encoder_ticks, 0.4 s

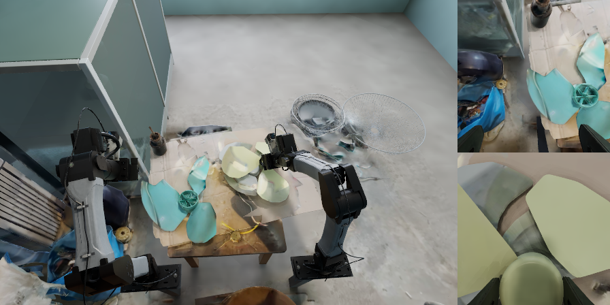R joints 14 108 66 -13 -11 3, 439 -168 54, 50 32 -80, 29 -94 -19, 59. L joints 12 76 97 -83 5 11, 273 354 305, 47 1 -88, 1 -100 0, 92. Camera -142 31 987, 56 -3 -83, -6 -100 -1
2202,3279,2796,1903,1920,2088,59,2185,2914,3153,1100,2108,2170,92

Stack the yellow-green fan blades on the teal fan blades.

2232,3249,2928,1734,1938,2112,19,2185,2914,3153,1100,2108,2170,92
